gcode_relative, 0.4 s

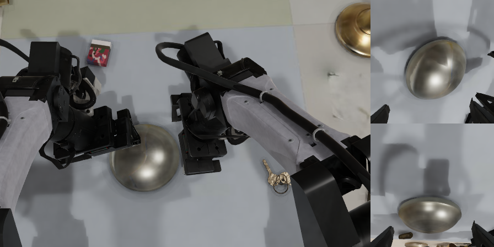R 248 -2 61, -5 35 -94, -98 -19 -2, 92. L 239 121 79, 5 -40 -92, 12 -91 40, 92. Camera -9 -3 847, 35 0 -94, -1 -100 0

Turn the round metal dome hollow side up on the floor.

T1 G91 G1 X0.2 Y-0.2 Z-6.6 A0.8 B0.9 C-1.7 S91.8
T2 G91 G1 X-0.2 Y-0.1 Z-6.7 A-0.7 B0.5 C0.0 S91.8
